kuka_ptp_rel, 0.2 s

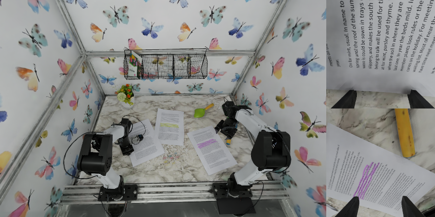R joints -1 95 71 -67 1 45, 285 -309 105, -1 0 -100, -72 -69 1, 60. L joints -4 95 48 -45 -3 58, 243 297 15, -2 6 -100, -89 -46 -1, 70. Camera -122 73 873, 63 -2 -77, -2 -100 0

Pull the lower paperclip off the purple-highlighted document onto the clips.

R: GRIP(60.1)
L: PTP_REL {A1 3.12, A2 -4.16, A3 -0.35, A4 -2.42, A5 2.92, A6 3.28}
L: GRIP(69.8)
